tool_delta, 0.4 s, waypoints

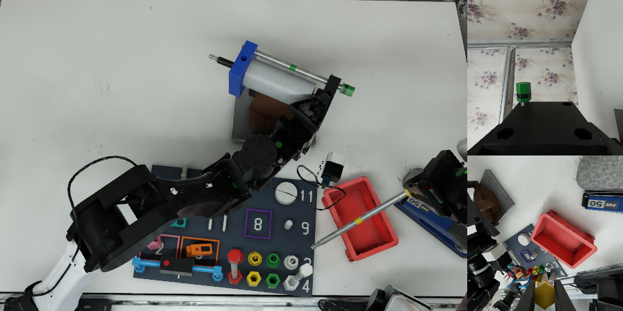R 313 788 229, -35 91 23, 66 42 -63, 17. L 169 835 395, 71 0 70, -1 100 1, 79. Camera 990, 1 94 34, 100 -1 0

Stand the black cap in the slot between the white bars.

R433438475488512443483 L500500500500500500459
